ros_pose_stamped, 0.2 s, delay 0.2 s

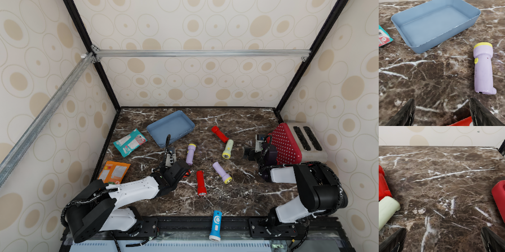R 381 -296 70, 88 -1 -48, 0 -100 2, 93. L 273 150 96, 82 5 -58, 3 -100 -4, 65. Camera -124 68 879, 63 -1 -78, 0 -100 1
right_pose: {position: {x: 0.3813, y: -0.2964, z: 0.0696}, orientation: {x: 0.860, y: 0.005, z: 0.511, w: 0.011}}
right_gripper: {position: 0.0928}
left_pose: {position: {x: 0.2733, y: 0.1495, z: 0.0963}, orientation: {x: -0.888, y: -0.006, z: -0.460, w: 0.023}}
left_gripper: {position: 0.0646}

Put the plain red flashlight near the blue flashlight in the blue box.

left_pose: {position: {x: 0.2332, y: 0.1038, z: 0.0873}, orientation: {x: -0.925, y: -0.033, z: -0.376, w: 0.040}}
left_gripper: {position: 0.0641}
